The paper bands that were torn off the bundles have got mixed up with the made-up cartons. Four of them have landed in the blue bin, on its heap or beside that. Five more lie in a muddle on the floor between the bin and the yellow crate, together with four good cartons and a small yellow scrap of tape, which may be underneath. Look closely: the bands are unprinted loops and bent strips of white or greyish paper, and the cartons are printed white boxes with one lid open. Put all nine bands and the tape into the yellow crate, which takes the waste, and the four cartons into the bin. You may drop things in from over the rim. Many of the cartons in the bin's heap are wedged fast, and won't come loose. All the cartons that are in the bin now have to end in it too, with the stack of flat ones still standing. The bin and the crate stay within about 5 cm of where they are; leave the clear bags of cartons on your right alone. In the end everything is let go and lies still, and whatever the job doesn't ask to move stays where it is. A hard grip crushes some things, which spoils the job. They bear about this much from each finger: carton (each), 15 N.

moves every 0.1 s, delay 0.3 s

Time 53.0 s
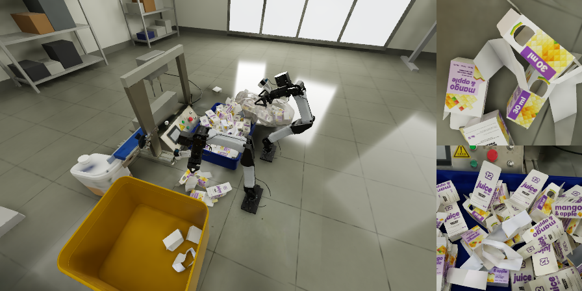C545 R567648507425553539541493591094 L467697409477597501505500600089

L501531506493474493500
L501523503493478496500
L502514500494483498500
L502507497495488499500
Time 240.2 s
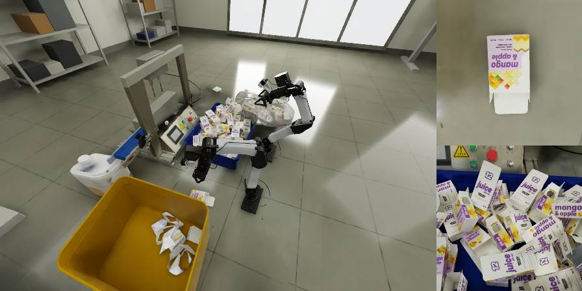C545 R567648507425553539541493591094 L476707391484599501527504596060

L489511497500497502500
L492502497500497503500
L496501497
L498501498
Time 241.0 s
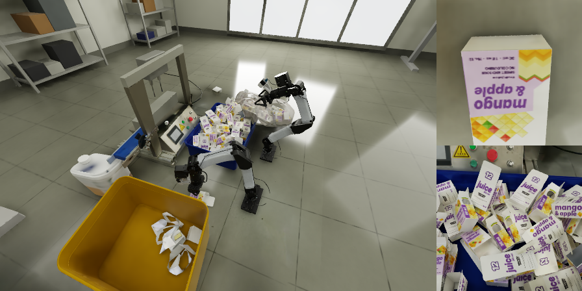C545 R567648507425553539541493591094 L472732390500600501526499597060

hold
hold
L500509500500500499528
L500517500500500499528
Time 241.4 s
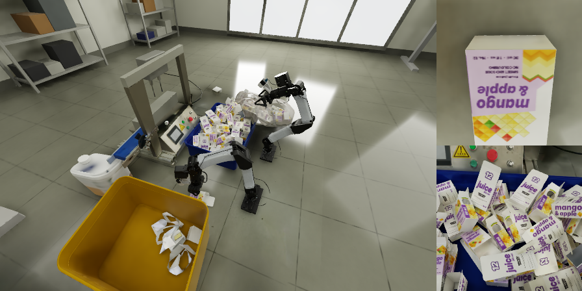C545 R567648507425553539541493591094 L472732390500600501524499597060

L500525500500500499514
L501529500
L499528500
L497525500
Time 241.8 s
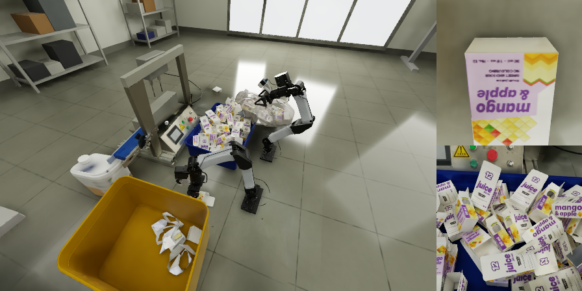C545 R567648507425553539541493591094 L472734390500600501524499597087

L496522500
L496519500
L497516500
L498514500
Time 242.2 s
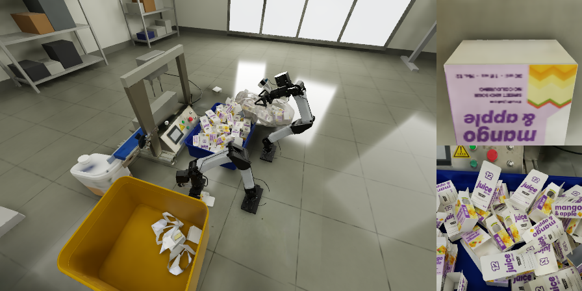C545 R567648507425553539541493591094 L473743390502600501523499597087

L499513500
L500513500
L500513501
L500511501
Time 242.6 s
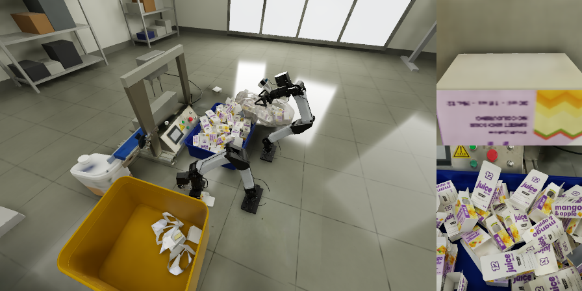C545 R567648507425553539541493591094 L472747390500600501523499597087

L501508500500500499495
L501505500500500499495
L502504501500501499495
L502504501500501499495
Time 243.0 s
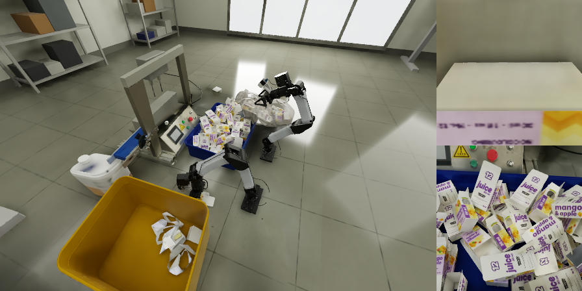C545 R567648507425553539541493591094 L472749390500600501523499597087

L502504500500501499495
L502504501500501499495
L502503501500501499495
L501501500500501500495
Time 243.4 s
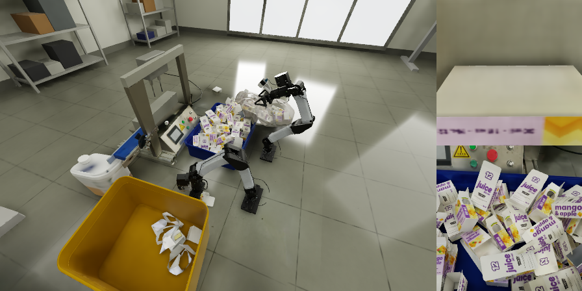C545 R567648507425553539541493591094 L471750390500600501523499597079

L500500500500500500495
L500500500500500500495
L500499500500500500495
L500499500500500500495
